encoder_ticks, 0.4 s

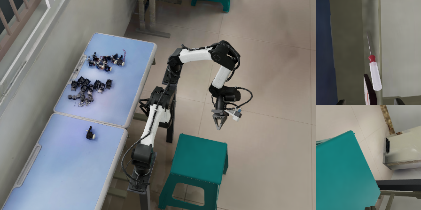R joints 165 146 45 47 57 -16, -301 -84 26, -10 89 -44, 38 44 81, 0. L joints -93 169 76 69 -73 67, 141 -138 20, 94 -31 -12, -12 3 -99, 46. Camera -240 968 1605, 15 -57 -81, -97 -25 0
3926,3715,2563,2583,2693,1866,0,995,3971,2917,2835,1222,2810,46

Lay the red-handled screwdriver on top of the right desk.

3926,3715,2563,2583,2693,1866,0,1027,3990,2959,2789,1221,2812,46
